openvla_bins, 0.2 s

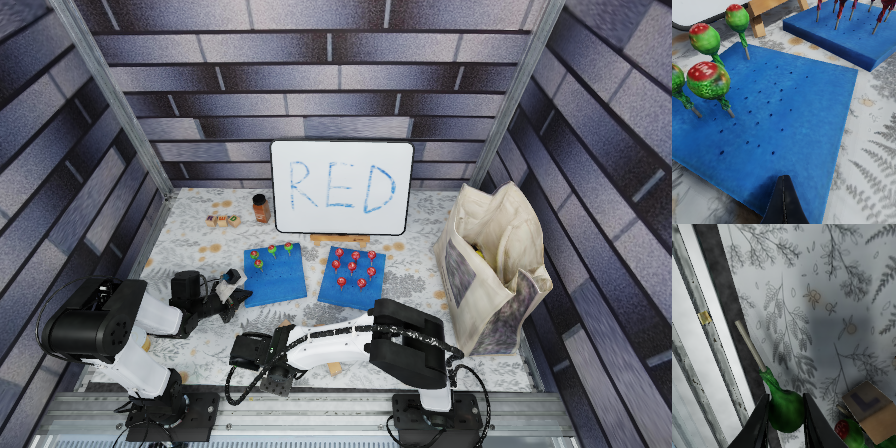R -137 367 783, -18 54 82, 22 -79 57, 25. L -253 203 927, 68 -10 73, 60 64 -47, 0. Camera 873, 0 -64 -77

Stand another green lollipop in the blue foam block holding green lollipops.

125 122 131 122 115 106 0 129 128 128 128 128 128 0
